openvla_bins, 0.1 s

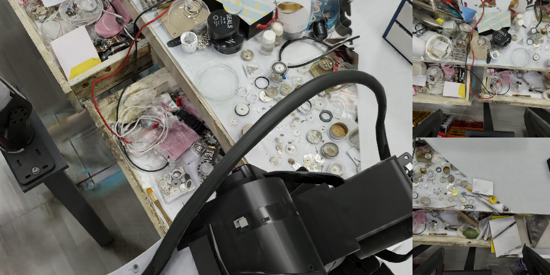R 141 109 513, 42 14 89, 56 74 -38, 92. L -173 -302 723, 39 16 91, 58 72 -37, 92. Camera 823, 0 -44 -90

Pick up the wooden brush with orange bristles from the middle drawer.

128 127 132 127 127 130 255 129 132 129 127 125 131 255
